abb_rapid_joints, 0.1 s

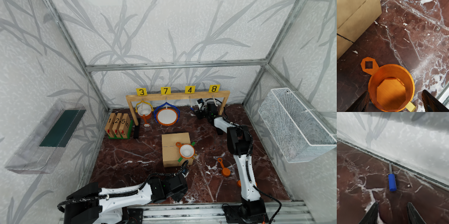R joints 8 148 112 5 -19 -11, 663 -162 34, 75 43 -51, 49 -87 -1, 37. L joints -71 79 40 -23 -11 -24, 128 22 55, 31 -38 -87, -71 -70 5, 73. Camera -54 50 869, 65 1 -76, -2 -100 -3
T_ROB_R: MoveAbsJ [7.6,148.2,111.8,4.7,-18.7,-11.0], vmax, fine, tool0;
T_ROB_R: g_MoveTo 36.7;
T_ROB_L: MoveAbsJ [-70.5,78.9,40.0,-23.2,-10.7,-23.9], vmax, fine, tool0;
T_ROB_L: g_MoveTo 72.9;

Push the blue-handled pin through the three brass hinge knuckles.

T_ROB_R: g_MoveTo 36.3;
T_ROB_L: MoveAbsJ [-69.7,81.1,38.6,-21.1,-10.4,-23.1], vmax, fine, tool0;
T_ROB_L: g_MoveTo 73.9;
